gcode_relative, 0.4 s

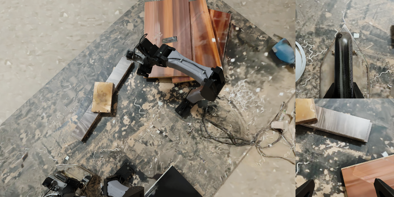R 337 -233 184, 39 22 -89, 49 -87 -1, 91. L 181 453 153, 48 15 -87, 24 -97 -3, 23. Camera 61 -2 1062, 14 -14 -98, -72 -69 0

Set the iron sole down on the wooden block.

T1 G91 G1 X0.0 Y0.0 Z0.0 A0.0 B0.0 C0.0 S92.0
T2 G91 G1 X43.3 Y-76.7 Z42.1 A-1.2 B-0.3 C-12.1 S9.1
